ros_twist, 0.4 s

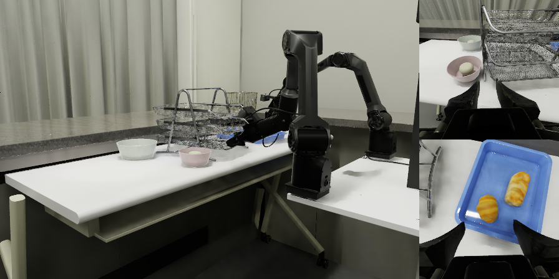R 495 -279 93, 49 11 -87, 24 -97 1, 93. L 351 172 81, 89 14 -42, 16 -99 0, 35. Camera -384 1097 301, 66 -73 -18, -74 -68 0

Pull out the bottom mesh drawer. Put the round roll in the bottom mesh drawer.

right_twist: {linear: {x: 0.004, y: -0.001, z: -0.018}, angular: {x: 0.01, y: 0.03, z: 0.00}}
right_gripper: {position: 0.093}
left_twist: {linear: {x: -0.001, y: -0.002, z: -0.013}, angular: {x: 0.06, y: 0.01, z: 0.00}}
left_gripper: {position: 0.035}
